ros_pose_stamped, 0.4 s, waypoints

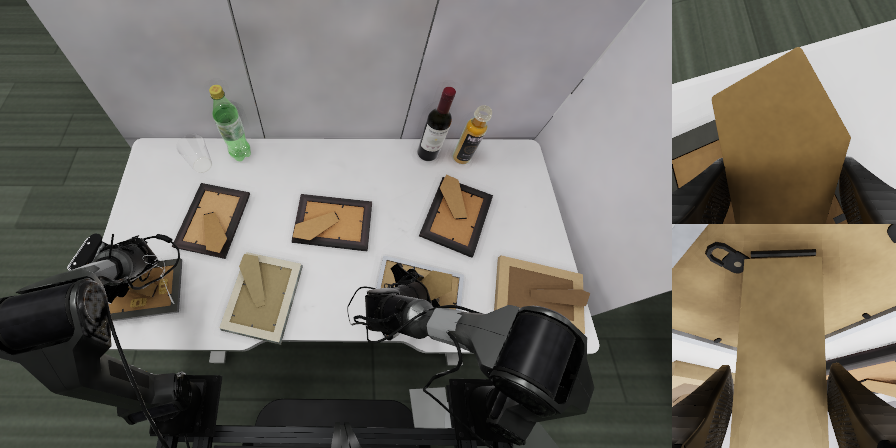R 225 -192 71, 35 -54 -77, 86 52 3, 49. L 249 500 62, 10 58 -81, 97 -24 -4, 57. Camera 3 -5 848, 44 2 -90, 3 -100 -1
right_pose: {position: {x: 0.2249, y: -0.1917, z: 0.0713}, orientation: {x: 0.466, y: 0.817, z: -0.156, w: 0.303}}
right_gripper: {position: 0.0491}
left_pose: {position: {x: 0.2494, y: 0.4998, z: 0.0615}, orientation: {x: -0.753, y: -0.583, z: -0.228, w: 0.206}}
left_gripper: {position: 0.0572}

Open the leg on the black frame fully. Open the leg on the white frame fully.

right_pose: {position: {x: 0.2288, y: -0.1876, z: 0.0813}, orientation: {x: 0.491, y: 0.810, z: -0.126, w: 0.296}}
right_gripper: {position: 0.0070}
left_pose: {position: {x: 0.2494, y: 0.4998, z: 0.0655}, orientation: {x: -0.774, y: -0.553, z: -0.223, w: 0.212}}
left_gripper: {position: 0.0163}
